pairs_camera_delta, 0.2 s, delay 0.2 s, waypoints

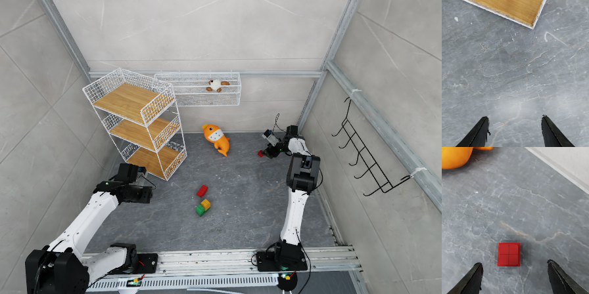R 265 14 1100, -53 12 84, 66 -56 50, 67. L -341 216 835, 3 32 95, 100 5 -5, 56. Camera 904, 0 -65 -76

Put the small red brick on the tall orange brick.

R: position x=-2 y=-1 z=-4 rotation rx=+0.1 ry=-0.1 rz=-0.5 grip=+1 | L: position x=+1 y=+0 z=+0 rotation rx=+0.1 ry=+0.1 rz=+0.3 grip=+1
